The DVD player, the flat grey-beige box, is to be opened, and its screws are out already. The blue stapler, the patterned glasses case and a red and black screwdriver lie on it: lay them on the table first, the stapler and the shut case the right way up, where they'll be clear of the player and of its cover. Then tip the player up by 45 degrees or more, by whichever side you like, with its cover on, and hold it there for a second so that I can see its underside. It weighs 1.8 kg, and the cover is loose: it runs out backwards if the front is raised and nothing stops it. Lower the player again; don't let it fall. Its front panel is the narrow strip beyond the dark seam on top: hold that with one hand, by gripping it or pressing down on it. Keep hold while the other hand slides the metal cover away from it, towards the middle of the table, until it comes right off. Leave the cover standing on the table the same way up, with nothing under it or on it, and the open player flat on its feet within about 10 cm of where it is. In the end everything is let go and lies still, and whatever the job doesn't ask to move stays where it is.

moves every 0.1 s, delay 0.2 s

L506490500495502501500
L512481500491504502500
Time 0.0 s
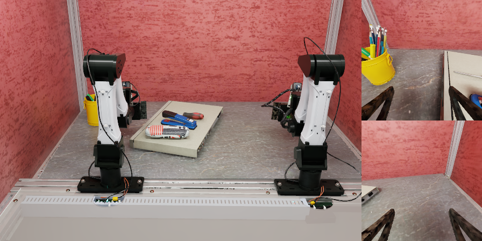C524 R606633583511512599599504489095 L451635592502522598600497498095

L524459500484507504500
L533447500478510506500
L537452495468511508500
L535469488460511510500
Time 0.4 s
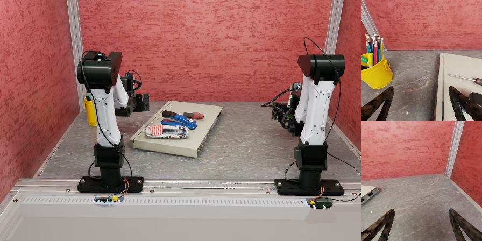C524 R606633583511512599599504489095 L458619594508527596600498492095

L539491481452512513500
L544500477449513514500
L552517475448514515500
L554526472449513516500
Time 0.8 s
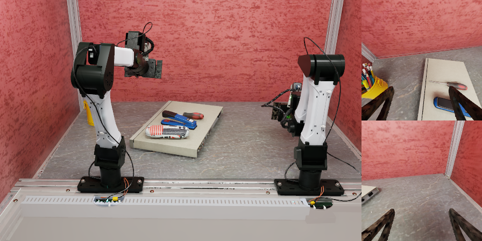C524 R606633583511512599599504489095 L472599597518548586598500480095

L542534470457510514500
L529534470465506512500
L507526472476502509500
L497513480486500505500
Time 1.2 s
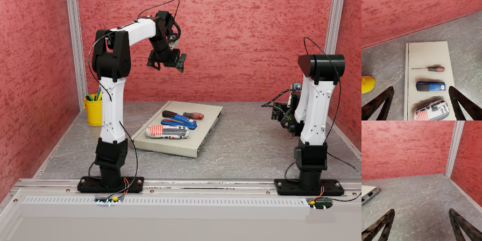C524 R606633583511512599599504489095 L493600596522580556593500463095

L493505487492499503500
L495501492496499501500
L497499496
L498498498
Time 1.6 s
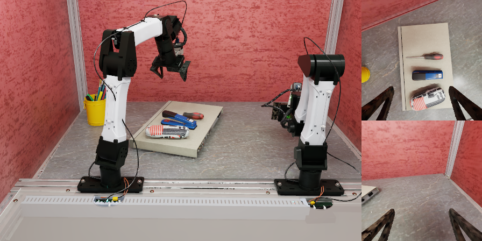C524 R606633583511512599599504489095 L494606590518589543592500461095

L498498499
L499498500
hold
hold
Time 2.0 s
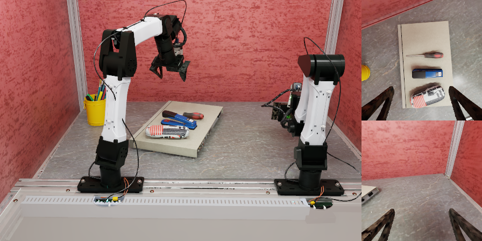C524 R606633583511512599599504489095 L494605590517589542593500462095

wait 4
L499503496499504502500
L499507492498509504500
L497515482496520508500
L495522472493529511500
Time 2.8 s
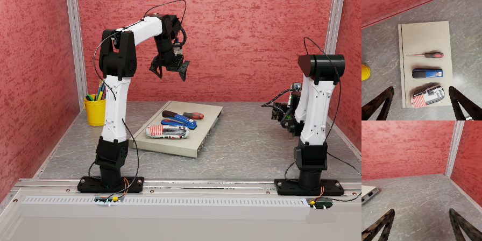C524 R606633583511512599599504489095 L494605589517589542592501461095

L493528463491537513500
L493524458492542513500
L493521456492545513500
L494519455493546513500
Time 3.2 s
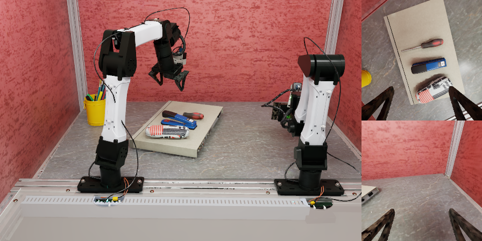C524 R606633583511512599599504489095 L492615582516595528577506436095

L494521455492547513500
L494523454491547514500
L495524453491547513500
L494523454490547513500
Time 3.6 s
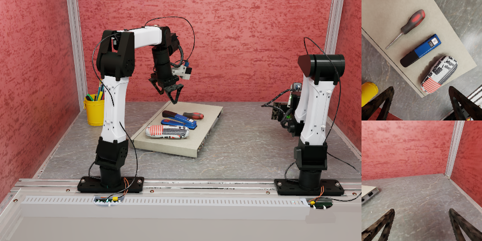C524 R606633583511512599599504489095 L489621573513598516549508413095

L493522464492542512500
L493521475493537511500
L493521484495526508500
L494523488496517506500
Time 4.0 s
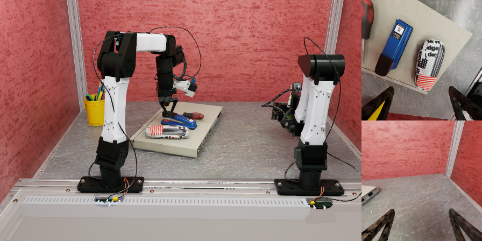C524 R606633583511512599599504489095 L489629562505600503505503400095

L495519490496510504500
L498514492497506503500
L499508494498505502500
L499508493498504502500
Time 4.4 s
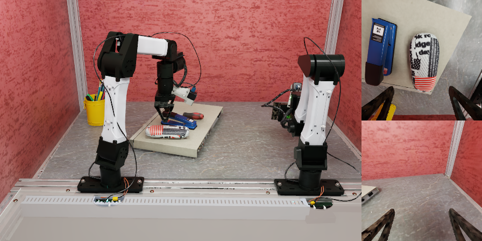C524 R606633583511512599599504489095 L488633561502600501494501400095

L498508492497503503500
L498508491497503503500
L498506492497503502500
L498504494497502502500
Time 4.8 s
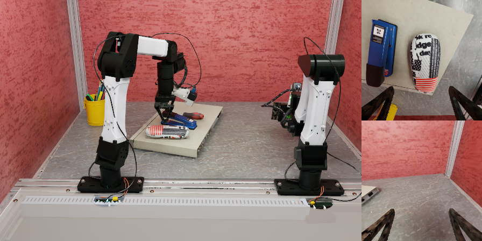C524 R606633583511512599599504489095 L488634561501600501492502400095

L498502497
L498501497
L499500498
L499499498
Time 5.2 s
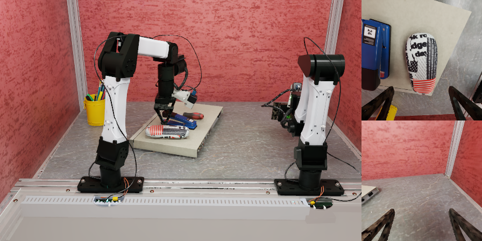C524 R606633583511512599599504489095 L488635560500600500490500401095

hold
hold
hold
hold
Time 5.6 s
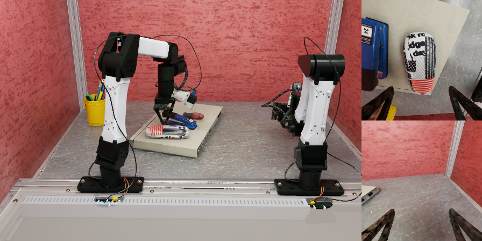C524 R606633583511512599599504489095 L487635559499600499490499401095

hold
L502512501501498499500
L504525501501497499500
L504534501501497499500
L505535504502497499500
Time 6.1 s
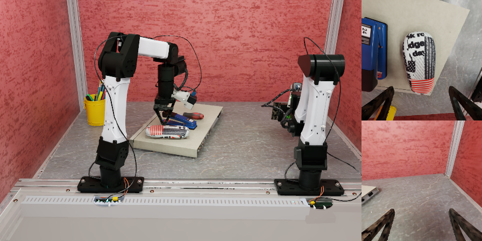C524 R606633583511512599599504489095 L487637559499600498490498401095

L506527508503497498500
L506520509504498497500
L505513508504498497500
L504510507503498498500
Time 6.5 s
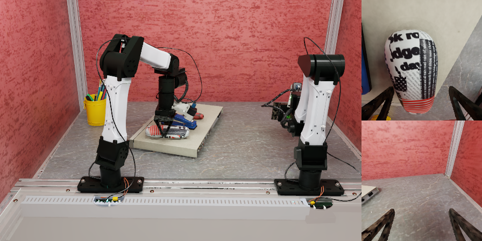C524 R606633583511512599599504489095 L487647557498600496491496401095

L503506505502498498500
L502505504
L502504503
L501503502
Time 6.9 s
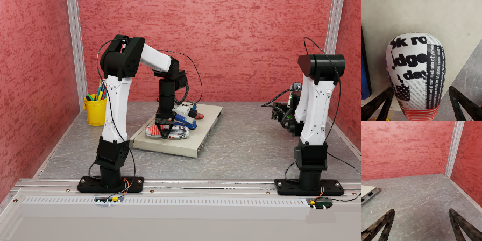C524 R606633583511512599599504489095 L488649559499600499491498400095

L501503502
L501503501
L501503501
L501502500
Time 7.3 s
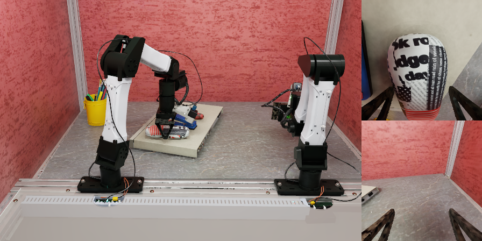C524 R606633583511512599599504489095 L488649559499600499491499400095

hold
hold
hold
hold
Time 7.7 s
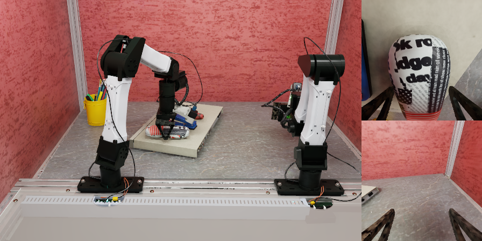C524 R606633583511512599599504489095 L488650559500600500492500400095

L500500499500500500460
L500500499500500500460
L500500500500500500478
L500499499500500500485
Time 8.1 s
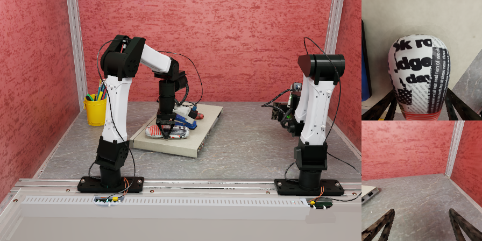C524 R606633583511512599599504489095 L488650559500600499492499400072

L500499499500500500485
L500500499500500500485
L497488499
L494476498500498500490
L475471493500489500490
L457468491501481499490
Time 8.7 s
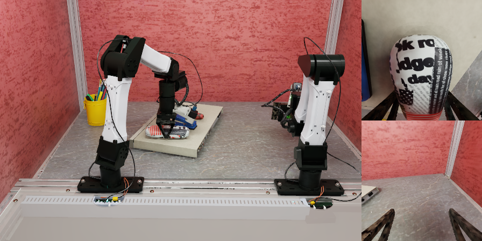C524 R606633583511512599599504489095 L488650559499600498493498400069

L440472489503476499490
L433481484502476500490
L434489481501477500490
L436493482501478500490
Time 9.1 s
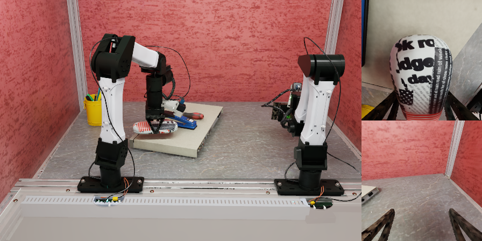C524 R606633583511512599599504489095 L471644556500600499516499401069

L436492484502479500490
L437492485502480500490
L438492486502482500490
L438493485502483500490
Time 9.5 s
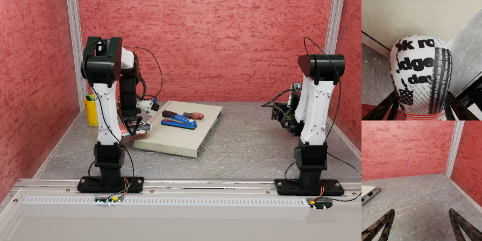C524 R606633583511512599599504489095 L449644550500600497544498410069

L439498484502482500490
L440502484502481501490
L454516489503482501490
L466528495503483502490
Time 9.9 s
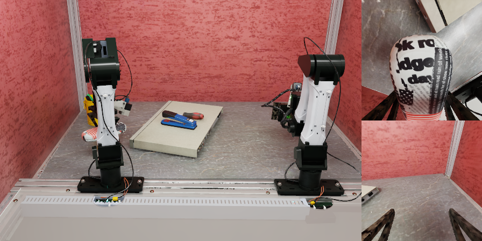C524 R606633583511512599599504489095 L430644546501600497564496423069

L482533501503487502490
L489531507503489502490
L491519511505492503490
L491512512506495503490
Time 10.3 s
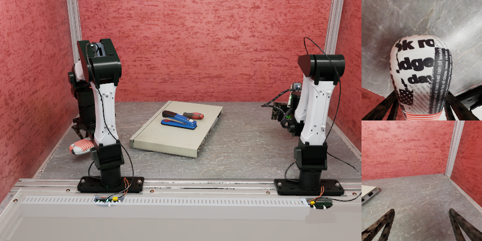C524 R606633583511512599599504489095 L421654541503600495577494436069

L492507510505497503490
L494506508504498502490
L495505506503499501490
L496504505
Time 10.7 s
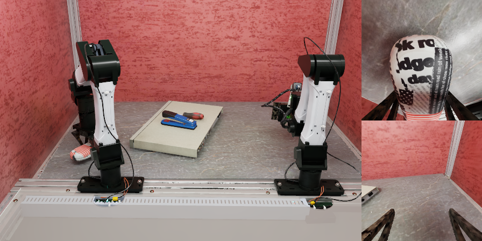C524 R606633583511512599599504489095 L420659542502600497580497440069

L496501504
L496499504
L496499503
L497498503
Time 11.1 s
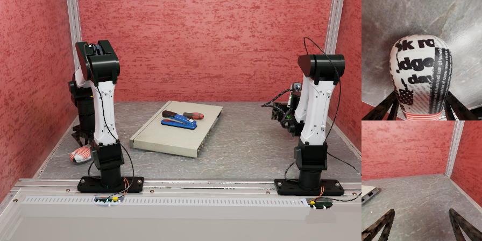C524 R606633583511512599599504489095 L420660543502600498580498440069

L497498503
L497498502
L498498502
L498498502
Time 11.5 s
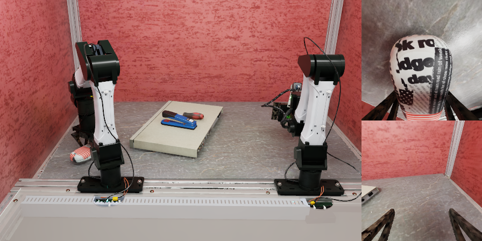C524 R606633583511512599599504489095 L420660543501600499581498441069

L499498502
L499498502
L499499502501500501525
L499499502501500501525
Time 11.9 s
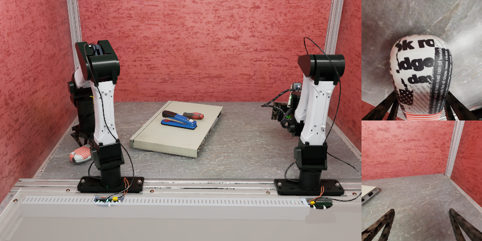C524 R606633583511512599599504489095 L420660543501600499581498441069

L499499502500500501518
hold
hold
hold
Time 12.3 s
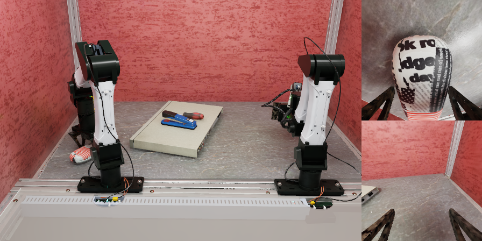C524 R606633583511512599599504489095 L419660544501600500581499441092

L500486500
L500474500
L504453501500507500500
L510439500499515500500
L530444504497525500476
L548457507495531499476
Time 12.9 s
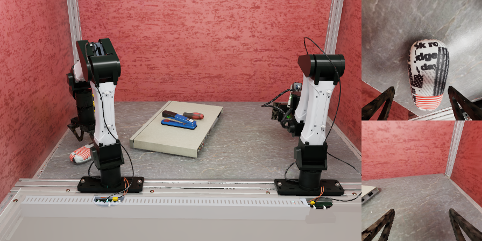C524 R606633583511512599599504489095 L418648548499600504578503438092

L562478509492532498487
L563488512492529499500
L561493518493526500500
L559496522494524500500
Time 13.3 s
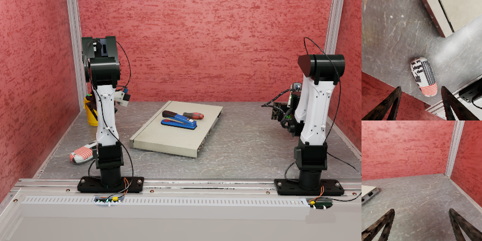C524 R606633583511512599599504489095 L436635555500600504551504414069

L557496524495523501500
L557495525496522501500
L557495525497523502500
L557496525497523502500
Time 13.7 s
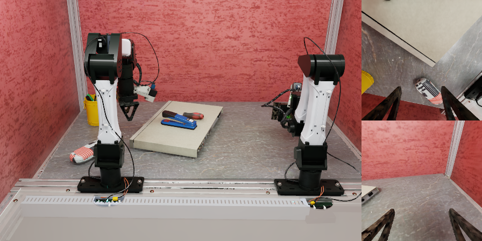C524 R606633583511512599599504489095 L458633565502600502523502403069

L556497525496524503500
L555497525496525503500
L554498525496526504500
L553498523495527504500
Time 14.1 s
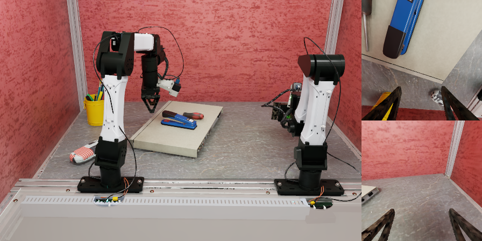C524 R606633583511512599599504489095 L479629576503600503497504400069

L542508516495526504500
L530518508494524505500
L510526496493517506500
L500527495494510505500
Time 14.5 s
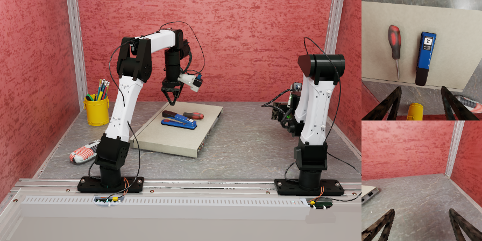C524 R606633583511512599599504489095 L496628585504600505474506404069

L495521496496505504500
L495516498497503503500
L497510500499502502500
L497509500499502502500
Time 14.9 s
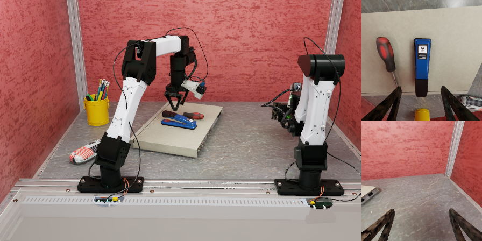C524 R606633583511512599599504489095 L498633584502600500464500407069

L496509499498501502500
L496508498498501502500
L496507498498501502500
L497505499
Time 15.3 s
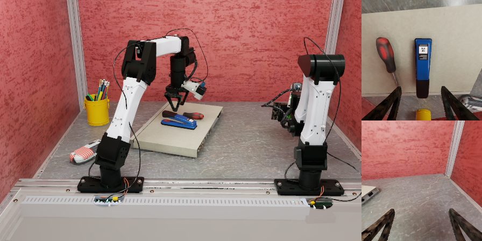C524 R606633583511512599599504489095 L498634584501600500463501407069

L498503500
L498503500
L499503500
L499503500
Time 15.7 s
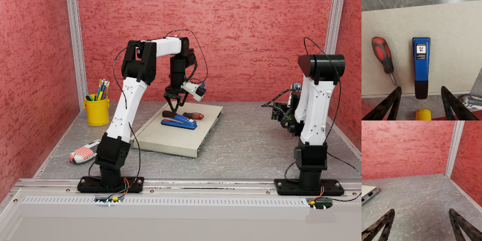C524 R606633583511512599599504489095 L498635584500600500462500407069

L500502499
hold
hold
hold
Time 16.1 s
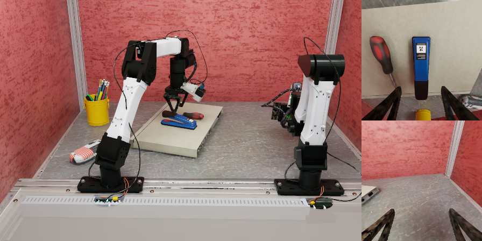C524 R606633583511512599599504489095 L498636584500600499462499407069

hold
L501513499
L503526499500501500500
L503533500
L506530504503501498500
L508519508505501497500
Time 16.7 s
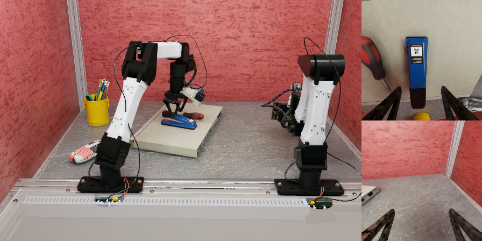C524 R606633583511512599599504489095 L496642582498600495462495408069

L509512509506501497500
L508506508505501497500
L506504506504501498500
L505501505503501498500
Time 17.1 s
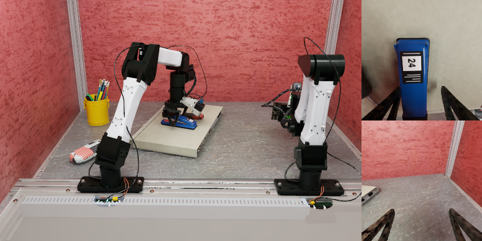C524 R606633583511512599599504489095 L497650583498600496462496407069

L505499503503501498500
L504498502
L504498501
L504496502
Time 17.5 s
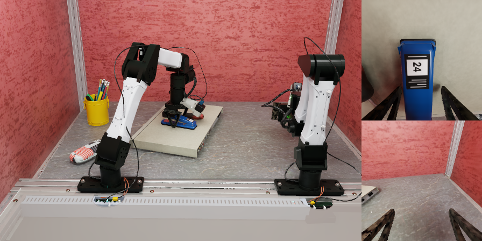C524 R606633583511512599599504489095 L497651583499600497462497407069

L504496502
L504496502
L503496502
L502496500
L501496499
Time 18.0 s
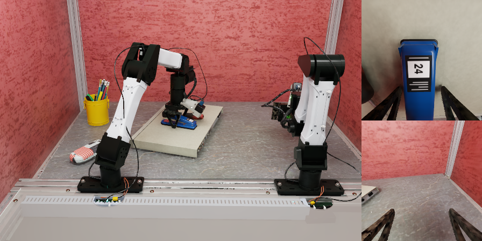C524 R606633583511512599599504489095 L497652584499600498462498408069

L501496499
L501496499
L501496499500500500460
L501496499500500500460
L500496499500500500475
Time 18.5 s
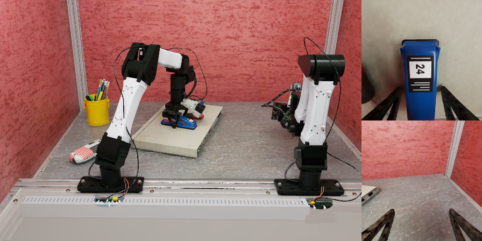C524 R606633583511512599599504489095 L498652584499600499462498408059

L500496499500500500485
L499496500500500500485
L499496500500500500485
L496483500500497500490
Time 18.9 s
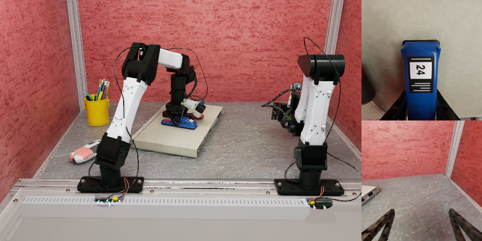C524 R606633583511512599599504489095 L498652584499600498461498408040

L492470501501495500490
L470467500501485499490
L448470499502476499490
L427482497501469500490
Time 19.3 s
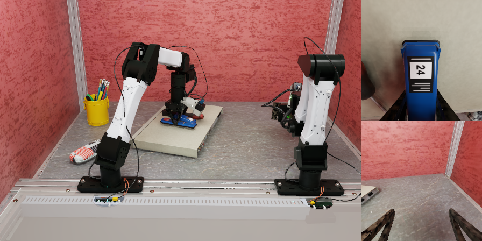C524 R606633583511512599599504489095 L497648583499600497463497407040

L420495495499467501490
L424504496499468501490
L429506498500470500490
L430505501502470500490
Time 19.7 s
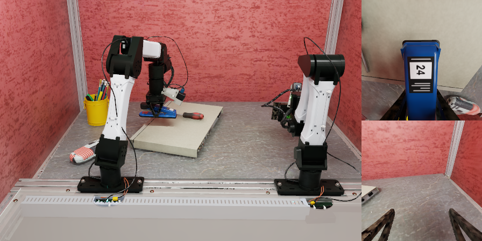C524 R606633583511512599599504489095 L471641581499600497495497400040

L429502503503470500490
L428502502503470500490
L428502501503471500490
L428506500502470500490
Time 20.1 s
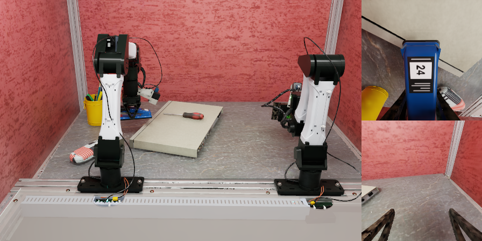C524 R606633583511512599599504489095 L450642580500600497523497403040

L429508500502470500490
L442523501502469500490
L454539503501469500490
L475549506500474499490
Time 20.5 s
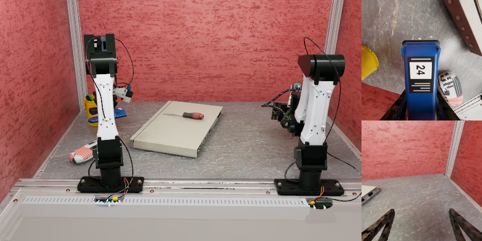C524 R606633583511512599599504489095 L426642578500600499553499415040

L488554506499478499490
L495544507500486499490
L497532508501491500490
L497524509502495500490
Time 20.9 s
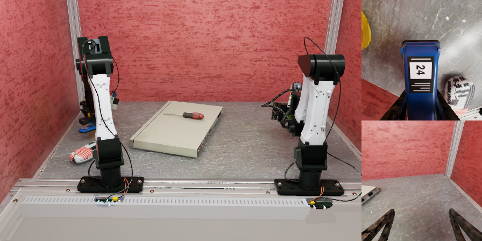C524 R606633583511512599599504489095 L418653577500600498573498432040

L498522508501496499490
L499523504499497499490
L500522503498497499490
L500521502498498498490
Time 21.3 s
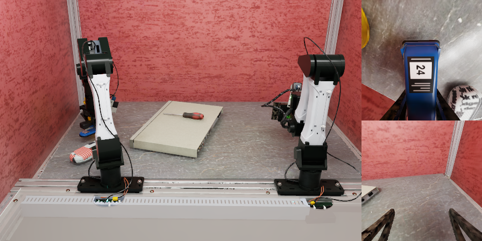C524 R606633583511512599599504489095 L417655579499600501575501434040

L499519501498498498490
L500517501498498499490
L501517501
L500517500498498499490
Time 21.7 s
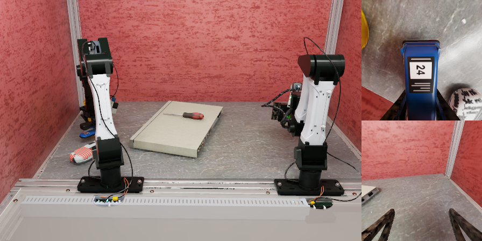C524 R606633583511512599599504489095 L417656579499600501575501434040

L499515500
L500509500
L500502502
L500499502
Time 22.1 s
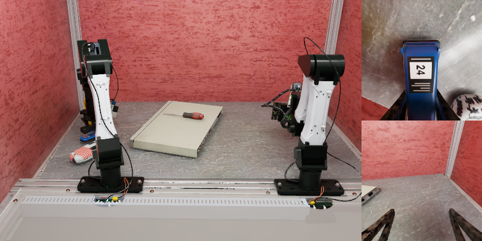C524 R606633583511512599599504489095 L417660579500600499576499435040

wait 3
L500501500
L500503500
L500503500500500500525
L500503499500500499525
